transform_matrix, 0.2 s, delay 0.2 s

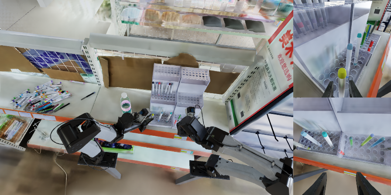R 185 -135 147, 61 23 -76, 14 -97 -19, 48. L 236 36 100, 56 -78 -27, -81 -59 0, 26. Camera -157 44 926, 54 3 -84, 9 -100 2
right matrix: 0.783 0.139 0.606 0.185 -0.008 -0.972 0.233 -0.135 0.621 -0.187 -0.761 0.147; gripper: 0.048
left matrix: 0.159 -0.810 0.564 0.236 -0.215 -0.586 -0.781 0.036 0.964 0.003 -0.268 0.100; gripper: 0.026

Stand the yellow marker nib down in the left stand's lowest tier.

right matrix: 0.784 0.140 0.604 0.185 -0.006 -0.972 0.234 -0.135 0.620 -0.187 -0.762 0.147; gripper: 0.049
left matrix: 0.163 -0.809 0.565 0.212 -0.219 -0.588 -0.779 0.072 0.962 0.003 -0.273 0.118; gripper: 0.027
